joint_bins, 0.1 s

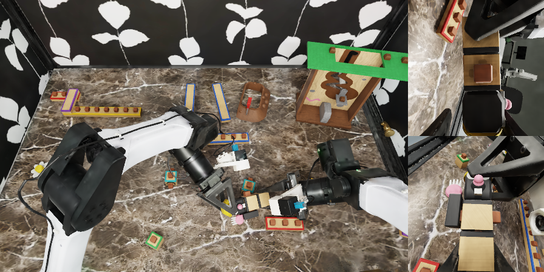R joints 7 79 33 -29 -59 -101, 208 -132 99, 3 87 -49, 89 20 42, 31. L joints -40 125 92 -74 61 23, 184 -42 109, -67 -59 -45, -37 -26 89, 56. Camera 1 5 712, 53 1 -85, 0 -100 -1

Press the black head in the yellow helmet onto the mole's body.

128 128 128 127 128 127 0 129 128 129 126 128 130 159
